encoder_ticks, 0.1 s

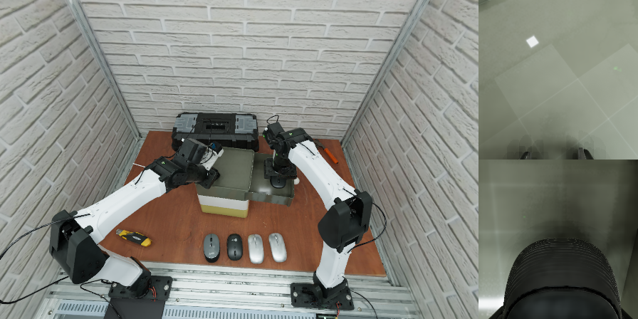R joints 27 107 108 -82 7 25, 349 -157 203, 19 -4 -98, 0 -100 4, 61. L joints -33 84 74 -39 1 2, 336 82 223, 54 -38 -75, -57 -82 0, 31. Camera -123 -25 859, 64 2 -77, 4 -100 1
2354,3261,3278,1115,2131,2333,61,1677,3004,2895,1606,2063,2068,31

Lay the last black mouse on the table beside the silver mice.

2381,3081,3203,1068,2137,2365,20,1677,3014,2887,1575,2065,2073,30
